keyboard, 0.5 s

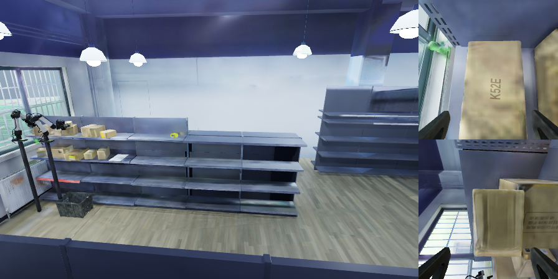R -2379 862 3486, -10 7 99, 3 100 -6, 93. L -3071 947 3706, 5 76 64, 100 0 -8, 93. Camera 1066, 0 30 95, 100 0 0

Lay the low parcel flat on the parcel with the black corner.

R> r1 s6 L> a3 r19 s25
